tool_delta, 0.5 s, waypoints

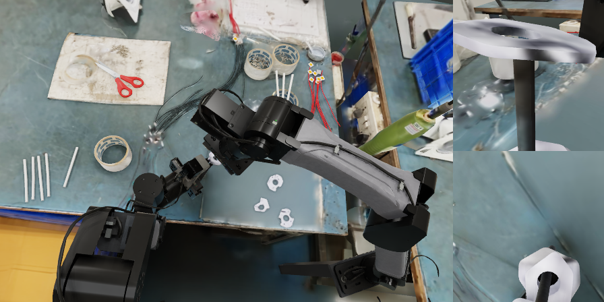R 62 576 245, -16 95 28, 70 31 -64, 43. L 44 652 247, 79 5 62, 60 15 -78, 7. Camera 744, 12 91 39, 99 -13 0

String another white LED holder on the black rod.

R499502510497501500495 L500500500500500500493
